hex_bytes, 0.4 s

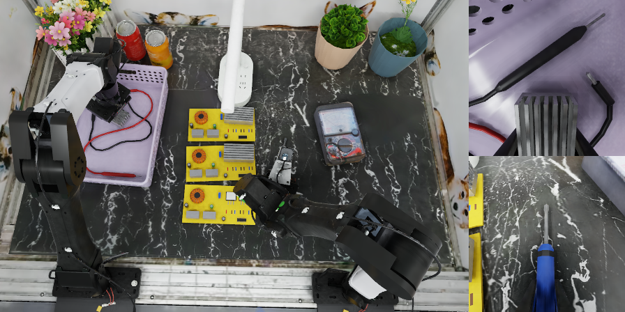R 131 881 283, 17 64 75, 97 1 -23, 17. L -323 867 451, -20 98 8, 50 4 86, 45. Camera 895, 2 94 35, 100 -2 0

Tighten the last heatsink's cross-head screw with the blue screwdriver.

800800800800800800FFF7FE815873806806802FFF
